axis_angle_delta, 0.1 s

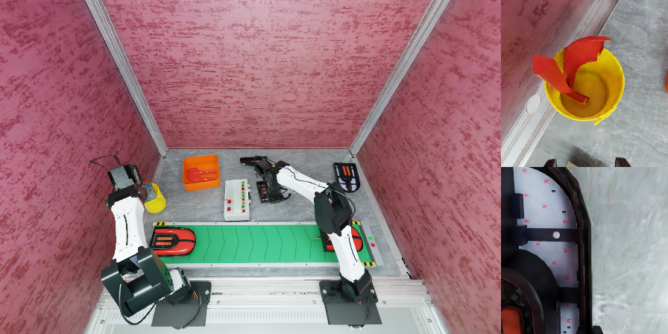R 376 -56 54, 12 -10 -99, -97 -21 -9, 3. L 308 479 204, 53 30 -79, 50 -87 0, 36. Camera -120 67 892, 64 -1 -77, -1 -100 1

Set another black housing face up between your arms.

right position: 0.3 -0.6 0.5; rotation: -0.82 -0.58 0.00 3.5; gripper: 0.0
left position: 0.0 0.0 0.0; rotation: 0.89 -0.02 0.45 0.1; gripper: 3.4
